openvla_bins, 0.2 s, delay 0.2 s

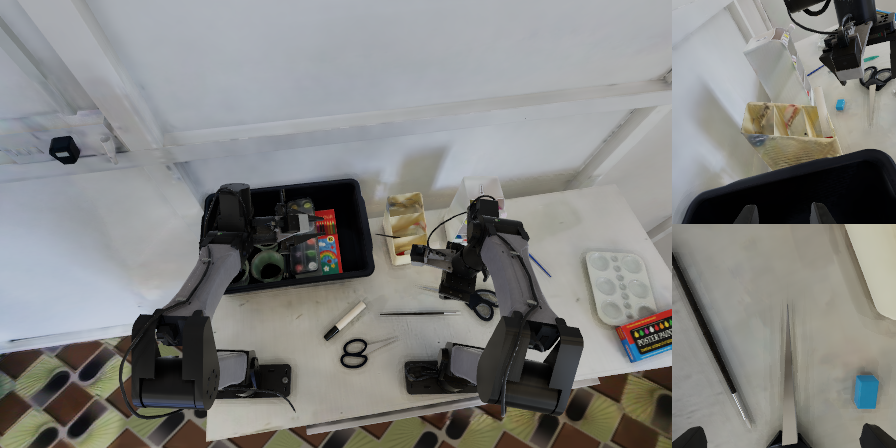R 259 131 846, -14 46 88, 30 -82 48, 82. L -38 6 783, 96 -7 26, 10 99 -11, 29. Camera 900, -2 -49 -87

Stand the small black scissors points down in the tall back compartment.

108 135 124 126 126 112 243 128 128 128 128 128 128 81
